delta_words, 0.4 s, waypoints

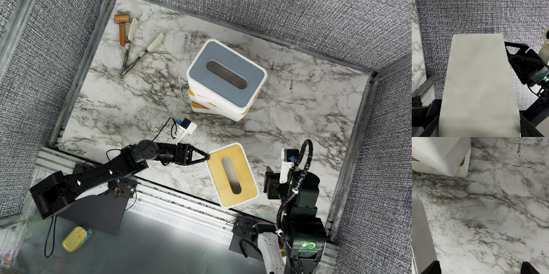R 215 859 -4, -2 82 57, 100 1 2, 65. L 2 942 35, 99 -1 -12, -1 -100 0, 60. Camera 1199, 0 99 10, 100 0 0

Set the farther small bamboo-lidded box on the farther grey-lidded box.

R right 56 down 13 near 5 tipnear 1 cw 13 open 1 L left 28 up 27 away 4 tipnear 1 ccw 2 tipleft 2 close 16
